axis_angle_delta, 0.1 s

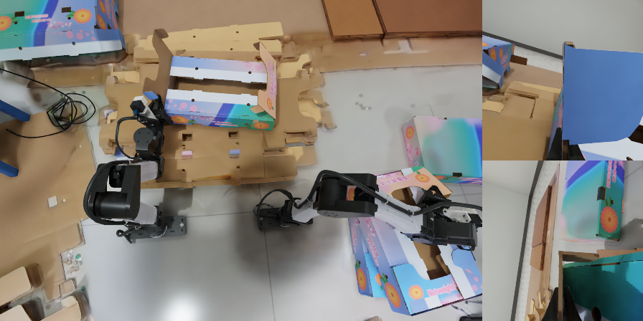R 14 -662 224, 73 -60 -33, -45 -7 -89, 3. L 399 185 225, 99 -10 13, -14 -94 30, 3. Camera -151 -29 1017, 36 -6 -93, -8 -100 3

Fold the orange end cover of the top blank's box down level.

right position: 0.8 0.3 0.6; rotation: -0.23 0.95 -0.22 1.8; gripper: 0.0
left position: 0.0 0.1 0.3; rotation: 0.25 0.30 0.92 0.5; gripper: 0.0
